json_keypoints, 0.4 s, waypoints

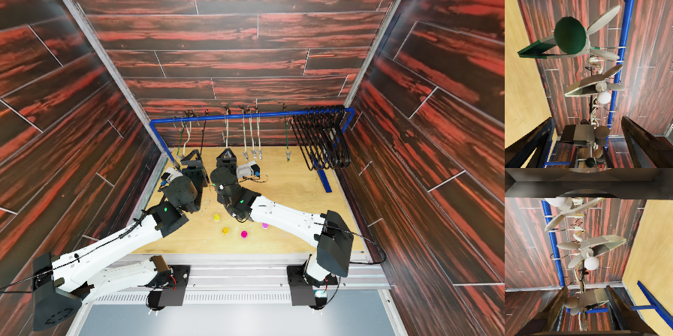R 361 28 355, 100 5 -3, -3 0 -100, 54. L 338 139 354, 100 7 0, 0 -2 100, 90. Camera -47 -63 796, 62 0 -79, -1 -100 0
{"right": {"points": [241.4, 22.0, 358.8, 362.4, 28.1, 392.0, 360.1, 28.2, 318.2]}, "left": {"points": [218.8, 130.5, 354.1, 338.5, 138.3, 409.0, 338.4, 140.6, 299.3]}}

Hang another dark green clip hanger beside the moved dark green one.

{"right": {"points": [241.4, 22.0, 358.8, 362.2, 28.1, 385.9, 360.3, 28.2, 324.3]}, "left": {"points": [219.5, 130.6, 354.0, 338.6, 137.4, 410.2, 339.8, 139.4, 300.6]}}
